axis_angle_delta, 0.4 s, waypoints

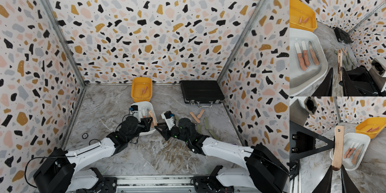R 258 -17 159, 51 78 -36, 74 -61 -28, 21. L 284 29 192, 70 -63 -34, -28 -68 68, 22. Camera -126 67 871, 65 -1 -76, -1 -100 1

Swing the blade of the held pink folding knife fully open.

right position: 0.0 0.0 0.0; gripper: 0.0
left position: 0.0 -0.1 0.5; rotation: -0.82 -0.57 -0.11 0.9; gripper: 2.2
